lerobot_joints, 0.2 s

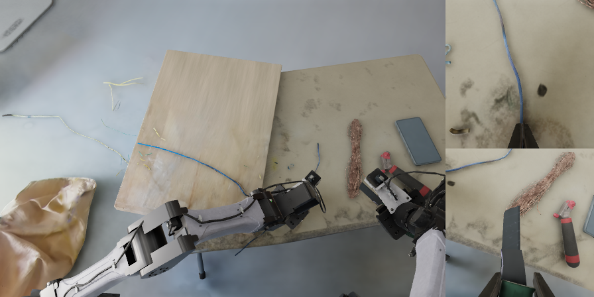R joints -35 69 45 -40 -18 -73, 257 -422 117, 51 2 -86, 57 -76 32, 31. L joints -64 148 116 -25 -11 -18, 294 -228 -14, 40 -39 -83, -70 -72 0, 2. Camera -5 -47 904, 45 2 -89, 5 -100 0
{"right_j1.pos": -35.5, "right_j2.pos": 69.0, "right_j3.pos": 44.6, "right_j4.pos": -39.8, "right_j5.pos": -18.0, "right_j6.pos": -72.6, "right_grip.pos": 34, "left_j1.pos": -64.3, "left_j2.pos": 147.6, "left_j3.pos": 115.7, "left_j4.pos": -24.8, "left_j5.pos": -11.2, "left_j6.pos": -17.8, "left_grip.pos": 2}

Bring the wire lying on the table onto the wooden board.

{"right_j1.pos": -35.5, "right_j2.pos": 69.0, "right_j3.pos": 44.6, "right_j4.pos": -39.8, "right_j5.pos": -18.0, "right_j6.pos": -72.6, "right_grip.pos": 0, "left_j1.pos": -64.3, "left_j2.pos": 145.1, "left_j3.pos": 117.4, "left_j4.pos": -29.5, "left_j5.pos": -11.0, "left_j6.pos": -17.9, "left_grip.pos": 0}
